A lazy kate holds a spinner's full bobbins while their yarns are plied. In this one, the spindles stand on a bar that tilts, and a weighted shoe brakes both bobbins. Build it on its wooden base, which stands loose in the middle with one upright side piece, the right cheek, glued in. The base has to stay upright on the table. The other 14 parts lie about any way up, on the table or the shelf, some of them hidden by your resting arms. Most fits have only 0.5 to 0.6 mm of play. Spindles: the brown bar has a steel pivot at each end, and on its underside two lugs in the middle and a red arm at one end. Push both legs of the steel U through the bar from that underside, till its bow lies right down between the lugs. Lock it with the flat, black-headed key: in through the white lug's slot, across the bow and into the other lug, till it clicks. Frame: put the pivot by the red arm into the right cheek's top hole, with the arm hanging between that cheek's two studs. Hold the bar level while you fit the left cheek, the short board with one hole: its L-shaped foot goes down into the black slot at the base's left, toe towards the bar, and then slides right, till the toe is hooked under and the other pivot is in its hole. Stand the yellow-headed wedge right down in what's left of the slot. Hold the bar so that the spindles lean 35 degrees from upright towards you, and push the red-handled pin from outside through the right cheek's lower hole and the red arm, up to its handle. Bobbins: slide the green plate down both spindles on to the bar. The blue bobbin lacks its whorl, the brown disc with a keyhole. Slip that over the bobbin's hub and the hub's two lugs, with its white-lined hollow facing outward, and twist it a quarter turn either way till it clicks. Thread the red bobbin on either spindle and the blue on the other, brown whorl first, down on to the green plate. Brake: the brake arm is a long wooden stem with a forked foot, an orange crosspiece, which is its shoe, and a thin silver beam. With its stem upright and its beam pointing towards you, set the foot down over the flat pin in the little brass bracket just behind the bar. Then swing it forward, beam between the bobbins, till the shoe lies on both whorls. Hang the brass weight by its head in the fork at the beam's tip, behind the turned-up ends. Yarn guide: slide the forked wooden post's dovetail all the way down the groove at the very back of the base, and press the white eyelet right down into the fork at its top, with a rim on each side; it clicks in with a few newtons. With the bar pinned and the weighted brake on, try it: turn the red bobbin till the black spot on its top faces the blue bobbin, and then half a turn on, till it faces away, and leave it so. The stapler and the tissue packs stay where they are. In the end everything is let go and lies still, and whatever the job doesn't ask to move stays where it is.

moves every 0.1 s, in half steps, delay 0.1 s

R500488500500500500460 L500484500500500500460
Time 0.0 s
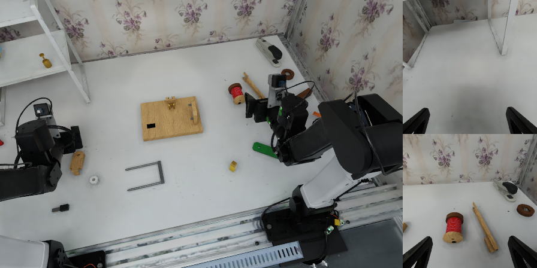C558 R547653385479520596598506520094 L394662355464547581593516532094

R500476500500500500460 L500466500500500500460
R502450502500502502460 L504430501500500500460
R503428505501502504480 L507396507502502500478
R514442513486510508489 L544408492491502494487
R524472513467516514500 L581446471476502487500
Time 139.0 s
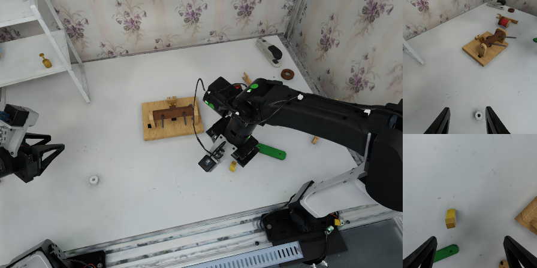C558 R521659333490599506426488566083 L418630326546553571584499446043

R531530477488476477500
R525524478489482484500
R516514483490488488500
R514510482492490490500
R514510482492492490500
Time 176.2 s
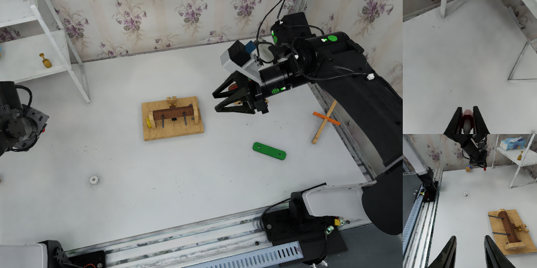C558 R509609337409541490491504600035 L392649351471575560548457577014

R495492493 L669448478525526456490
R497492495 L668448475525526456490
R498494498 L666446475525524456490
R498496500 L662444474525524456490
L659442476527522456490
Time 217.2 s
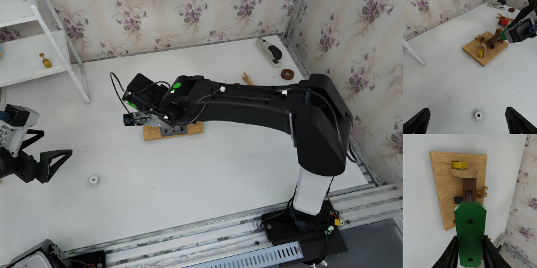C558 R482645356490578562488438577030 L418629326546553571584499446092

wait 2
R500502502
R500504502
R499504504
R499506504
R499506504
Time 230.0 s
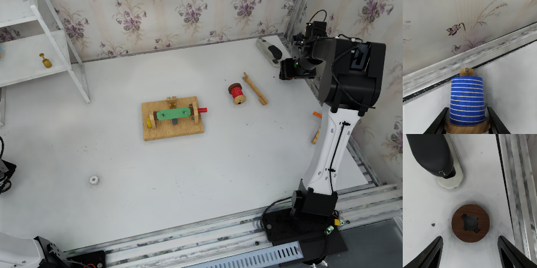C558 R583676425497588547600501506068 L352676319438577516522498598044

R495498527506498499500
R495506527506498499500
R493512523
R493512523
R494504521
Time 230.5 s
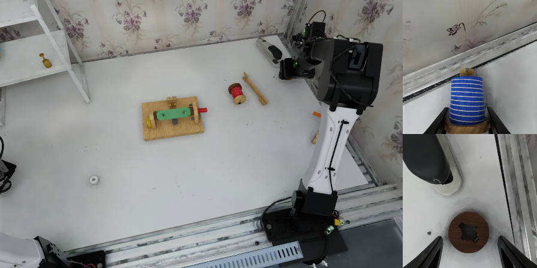C558 R584678427497588548600501506068 L352676319438577516522497598044

R494496521
R494492519
R495494517
R495494517
R495496517
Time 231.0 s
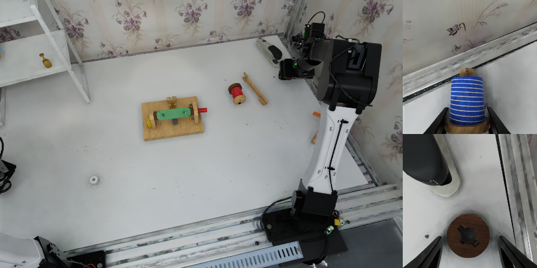C558 R584678427497587548600500506068 L352676319438577516522497598044

R495496513
R494498509
R495500503
R495500503
R496500501
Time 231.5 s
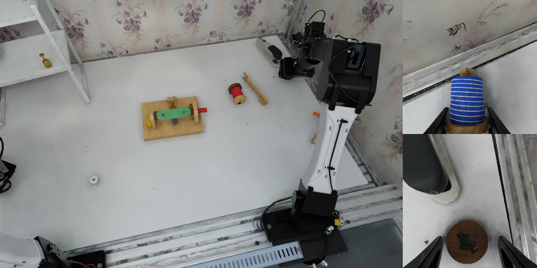C558 R584678429497587550600500506068 L352676319439577516522497598044

hold
hold
hold
hold
R500500498500500500460
R500500498500500500460
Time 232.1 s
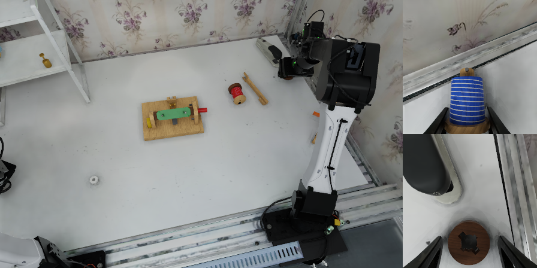C558 R583678429497587550600500506051 L352676319439577516522497598044

R500500498500500500460
R500500498500500500460
R500500498500500500460
R500500498500500500460
hold
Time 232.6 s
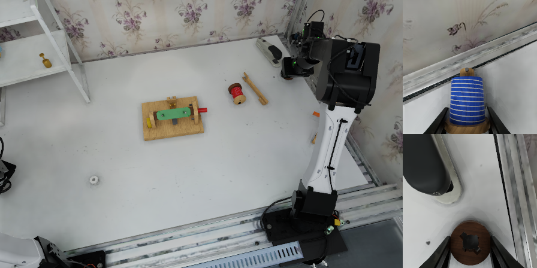C558 R583678429497586550600500506047 L352676319439577516522497598044

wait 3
R500486498 L500490502
R500472500 L500480502
R491458494499500504490 L501470504500502500490
R483444491498500508490 L500460510502504502490
R455428479498498520490 L516450521505518505490
R429410466498496530490 L535444529507530505490
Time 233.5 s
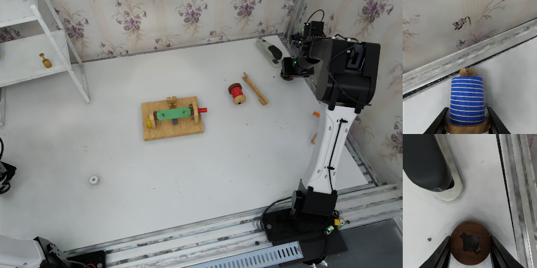C558 R582677427495588547600502506047 L354674317441579514523500597044

R395392451499494547490 L567448533507552505490
R372390436495492556490 L600464532506568503490
R359402420489492565490 L623478530502582502490
R352414412485492568490 L632480532500590502490
R351418408482492572490 L638478537502596502490
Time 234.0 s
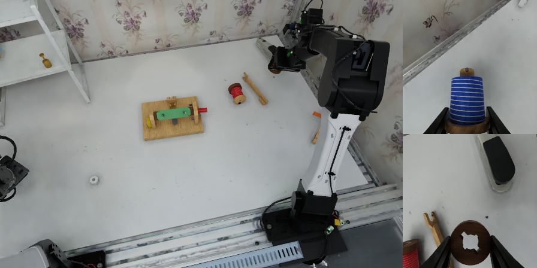C558 R561660418467583545594531511047 L373666319450578538558498581044

R350412410484492572490 L640482535502598502490
R352404412484492572490 L645486532502598502490
R353400417486492573490 L647490529500598502490
R354394421488492573490 L648490527502598500490
R356394423490492573490 L648492525502598500490
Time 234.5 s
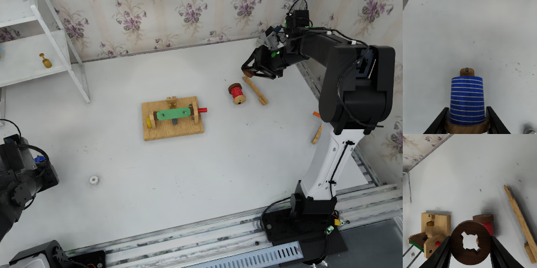C558 R536649404438570536577563510047 L397664323476577559592499539044

R358390426490492573490 L648494523502596500490
R359386430492492574490 L650494523504596501490
R366384435492492572490 L650492523506596499490
R373384439494492572490 L648488525509596498490
R382384445495494568490 L649484531511596496490
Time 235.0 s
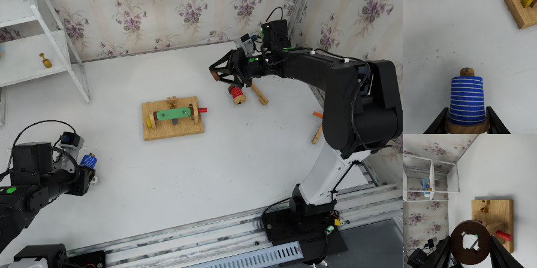C558 R508636388414543527545589505047 L425666323514580558598499479044

R390382448497494567490 L653472540517596495490
R395378451500496565490 L656466547522596492490
R402374450502496564490 L660464547525598488490
R415380457501500559490 L656472545523594486490
R426392463500502555490 L655476540521594486490
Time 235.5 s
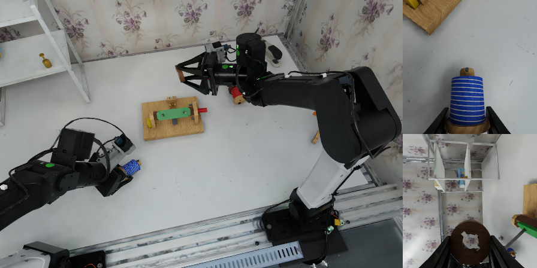C558 R483621374402509518509600500047 L454670325545583533565495424044

R445416477499504547490 L640482533519584485490
R458438486497506538490 L629486529519578485490
R480458498497508526490 L596500521517558485490
R495468505499508518490 L572512516513542486490
R504478509500508512490 L547506511511524486490
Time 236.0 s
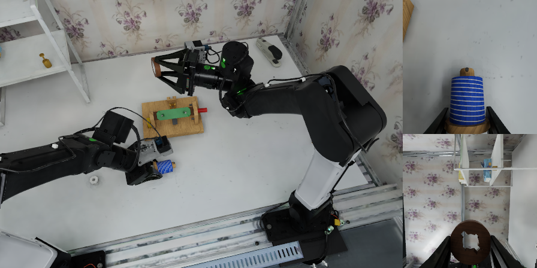C558 R474612369402491516490600498047 L471673327556581515530496405044

R506488509500506508490 L538492515511516486490
R504494509499506504490 L533480519513512486490
R504498509500506502490 L531480516511510488490
R505498507 L530482514509508487490
R503498505 L530482514509508487490
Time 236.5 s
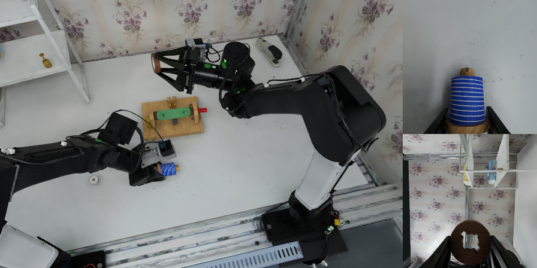C558 R474610370403487519487599498047 L473675327558581512525497403044

L526484513506506489490
L518488512505504493490
L509494506
hold
hold
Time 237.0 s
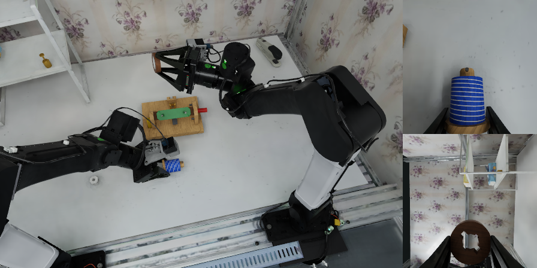C558 R474610370403487520487599498047 L477673329563577514521500402044

hold
L496504497
L498504498
L498502498
L498502498
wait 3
L498508500
L498514500502502502490
L498516500
L498518500
L496520499
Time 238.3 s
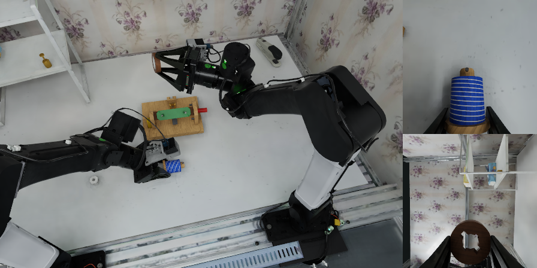C558 R474610370403487520487599498047 L477674329563577513521500402044

L494520499504500503490
L494516497
L496510499
L496508499
L494508499
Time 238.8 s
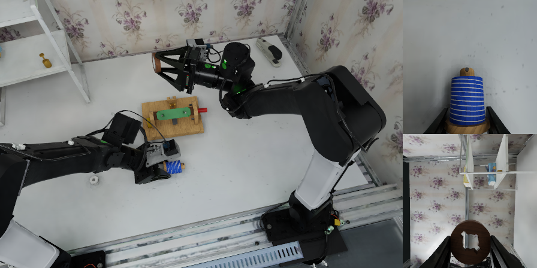C558 R474610370403487520487599498047 L477675329563577513520501402044

L494510499
L494508499
L496504499
hold
hold
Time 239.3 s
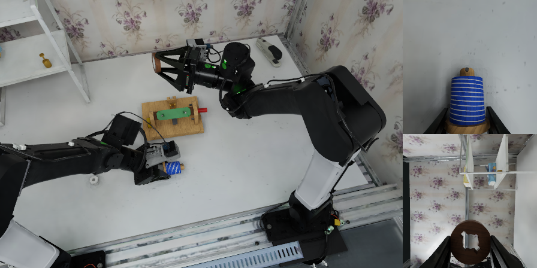C558 R474610370403487520487599498047 L477676329562577514520502402044

hold
L498500500500500500523
L498500500500500500523
L498502500500500500521
hold
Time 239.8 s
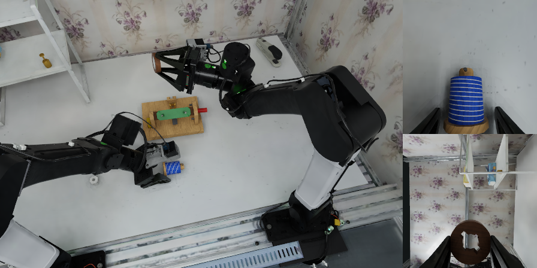C558 R474610370403487520487599498047 L477676329562577514520502402065

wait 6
R491500486500496500490 L492492500
R483500472502492500490 L484484499500500500505
R467500449502484500490 L478476496500500500505
R455500428502478502490 L473464495
R446502412504474503490 L469452490501498496500
R445502406504472503490 L467446483499498494500
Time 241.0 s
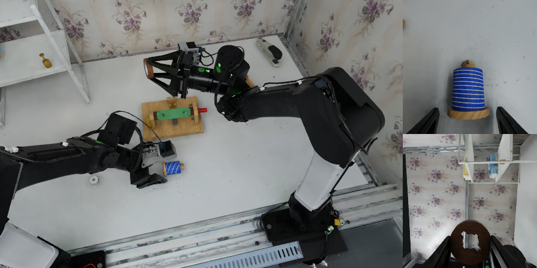C558 R468609361401487511487599498047 L473674329561578516521503402070

R450502411504474503490 L459434470500494488500
R456504420504478503490 L453428456499492484500
R465506438504482503490 L442406444501484472500
R473506450504486503490 L434386440505480462500
R483508472502492502490 L431366448507476452500
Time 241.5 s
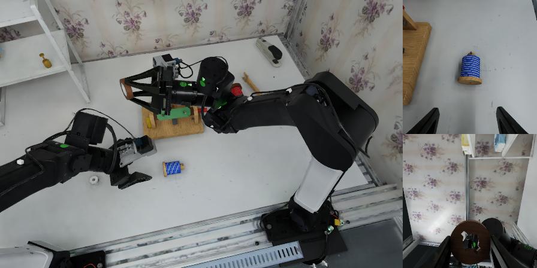C558 R459608347401485496486599498047 L463660325566571526530507405070

R490510488 L435354457508478447500
R493512497 L451348480509482443500
R494514499 L462342499512486439500
R494514499 L483336533520492441500
R494514499 L497338556525496444500
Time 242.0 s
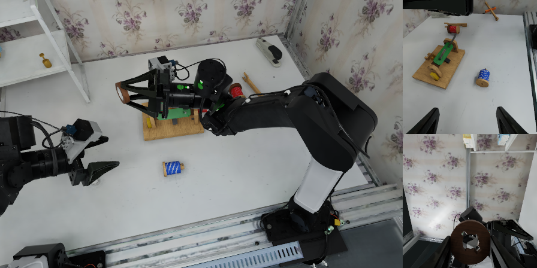C558 R458607344401484493484599498047 L448634324575545548551506414070

R494516499 L516362564525500454500
R494516499 L521378569524502462500
R496512499 L524400564522502472500
R500506500 L525410558522502480500
L517426536519502485500
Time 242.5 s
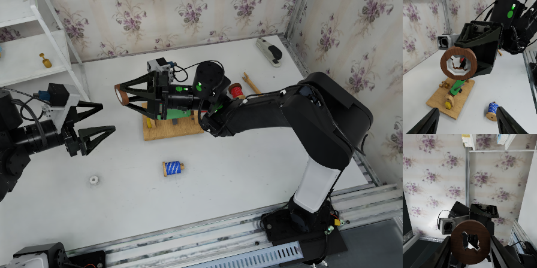C558 R458609344401484493485599498047 L450618337582522553555501416070

L508442522516500491500
L502454511513500494500
L503462507511500498500
L503468505509500498500
L502470502506500499500
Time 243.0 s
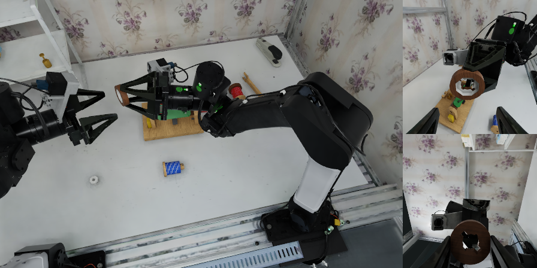C558 R458609344401485493485599498047 L451613340583515554554502416070

L502476502
L502484500
L502494498
hold
hold
